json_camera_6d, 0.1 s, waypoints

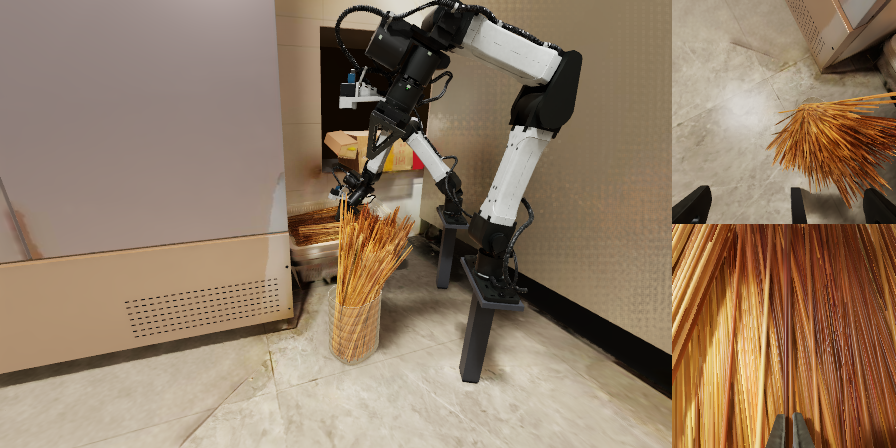R 7 -24 1342, -67 74 -2, -39 -32 86, 5. L 76 -150 617, -45 80 39, 18 -35 92, 94. Camera 681, 0 -94 -35
{"right": {"position": [0.007, -0.024, 1.342], "rotation": [-0.632, -0.588, -0.505, -0.388, -0.324, 0.863], "gripper": 0.005}, "left": {"position": [0.076, -0.150, 0.617], "rotation": [-0.874, -0.485, -0.012, 0.179, -0.345, 0.921], "gripper": 0.094}}

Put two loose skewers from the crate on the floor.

{"right": {"position": [0.025, -0.068, 1.312], "rotation": [-0.628, -0.522, -0.577, -0.370, -0.452, 0.812], "gripper": 0.001}, "left": {"position": [0.076, -0.150, 0.617], "rotation": [-0.874, -0.485, -0.012, 0.179, -0.345, 0.921], "gripper": 0.094}}
